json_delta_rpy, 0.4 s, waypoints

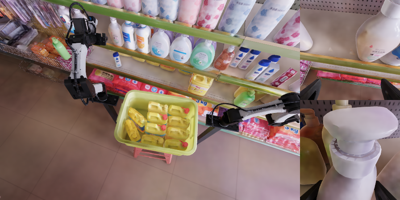R 244 -835 122, 91 -32 -27, -32 -95 2, 80. L 275 468 453, 82 0 -57, 2 -100 2, 94. Camera -407 -17 1077, 45 10 -89, 22 -98 0

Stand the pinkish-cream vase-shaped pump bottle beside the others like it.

{"right": {"position": {"x": -2.0, "y": 5.2, "z": -1.4}, "rotation": {"roll": 1.4, "pitch": -0.1, "yaw": 9.2}, "grip": 0.84}, "left": {"position": {"x": 0.0, "y": 0.0, "z": 0.1}}}
